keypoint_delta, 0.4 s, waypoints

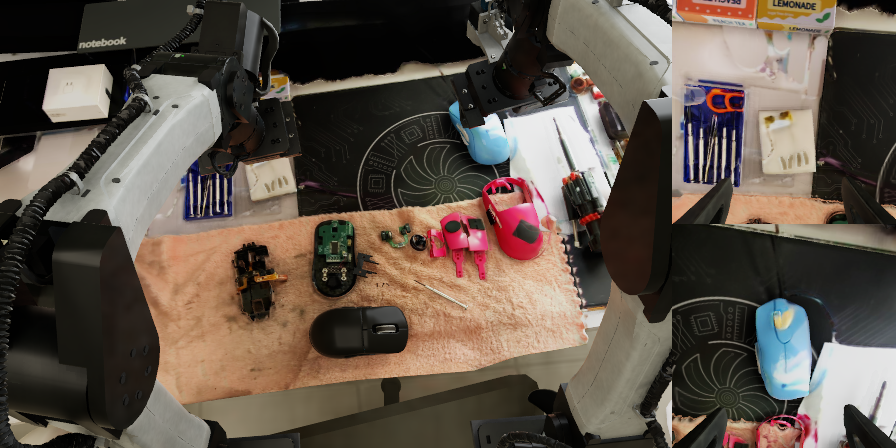R 169 601 423, -7 98 18, 96 1 29, 80. L -150 598 377, -3 94 33, 98 -3 18, 78. Camera 692, -6 91 40, 100 7 0

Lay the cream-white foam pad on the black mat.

R497510503506502496495500499 L506533511490501501501501493
